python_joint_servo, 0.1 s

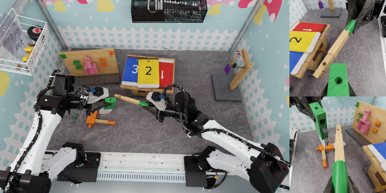R joints 43 59 32 10 -27 -11, 201 -11 226, 30 91 -27, 95 -31 4, 18. L joints -6 54 54 -54 54 56, 197 147 259, 26 -84 -48, -97 -23 -13, 20. Camera -139 -19 922, 48 2 -87, 4 -100 0
right.servo_j([0.752, 1.036, 0.560, 0.178, -0.476, -0.191])
right.gripper.move(0.018)
left.servo_j([-0.105, 0.940, 0.938, -0.939, 0.939, 0.986])
left.gripper.move(0.020)

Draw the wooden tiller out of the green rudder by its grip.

right.servo_j([0.832, 1.169, 0.624, 0.373, -0.240, -0.115])
right.gripper.move(0.000)
left.servo_j([-0.068, 0.918, 0.919, -0.888, 0.836, 0.909])
left.gripper.move(0.000)
